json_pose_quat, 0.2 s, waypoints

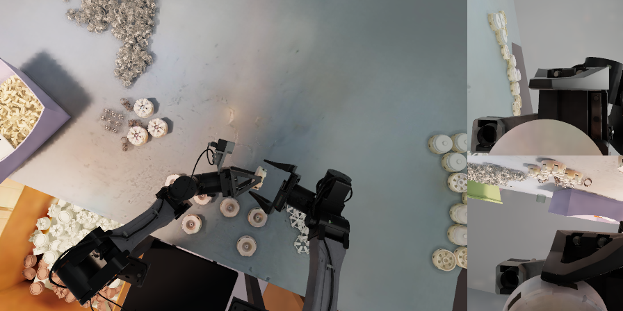R 421 -76 186, 13 94 -32, -98 7 -20, 91. L 417 -60 188, 48 -88 3, -17 -6 98, 62. Camera 383 -11 897, 9 4 -99, 36 -93 0
{"right": {"position": [0.421, -0.076, 0.186], "rotation": [0.478, -0.595, 0.552, 0.336], "gripper": 0.091}, "left": {"position": [0.417, -0.060, 0.188], "rotation": [0.679, 0.686, 0.109, 0.239], "gripper": 0.062}}

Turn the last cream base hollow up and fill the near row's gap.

{"right": {"position": [0.417, -0.074, 0.191], "rotation": [0.475, -0.595, 0.555, 0.336], "gripper": 0.051}, "left": {"position": [0.416, -0.060, 0.191], "rotation": [0.680, 0.683, 0.105, 0.244], "gripper": 0.052}}
